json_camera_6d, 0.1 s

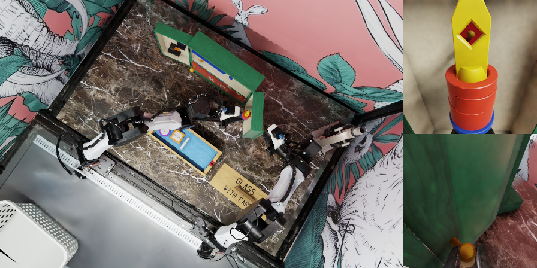R 239 -14 1097, -58 -68 45, 78 -62 8, 16. L 162 -67 1118, 99 7 10, -6 99 -12, 15. Camera 1229, 0 -12 -99
{"right": {"position": [0.239, -0.014, 1.097], "rotation": [-0.228, -0.401, -0.887, 0.785, -0.615, 0.077], "gripper": 0.016}, "left": {"position": [0.162, -0.067, 1.118], "rotation": [0.104, -0.112, -0.988, -0.063, 0.991, -0.119], "gripper": 0.015}}

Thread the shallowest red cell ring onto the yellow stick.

{"right": {"position": [0.239, -0.014, 1.097], "rotation": [-0.226, -0.401, -0.888, 0.785, -0.615, 0.078], "gripper": 0.010}, "left": {"position": [0.168, -0.067, 1.119], "rotation": [0.103, -0.113, -0.988, -0.065, 0.991, -0.120], "gripper": 0.008}}
